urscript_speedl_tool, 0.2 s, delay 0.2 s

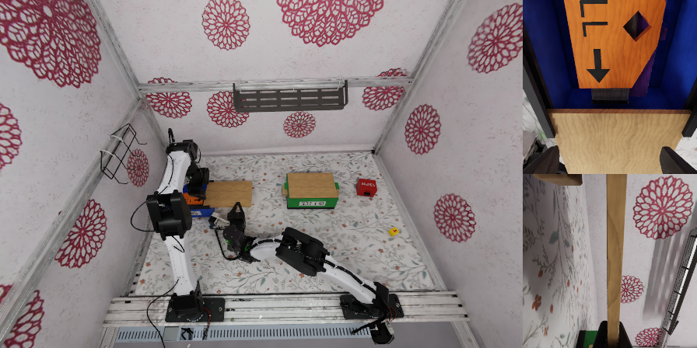R -125 808 492, 0 0 100, 1 -100 0, 6. L -267 762 543, 16 99 1, -1 -1 100, 81. Camera 888, -2 77 64, 100 3 0

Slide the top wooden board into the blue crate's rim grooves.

speedl(in_tool([0.016, -0.004, -0.001, 0.00, 0.00, 0.00]), a=5) # right
rq_move(255) # right
speedl(in_tool([0.000, 0.000, 0.000, 0.00, 0.00, 0.00]), a=5) # left
rq_move(34) # left
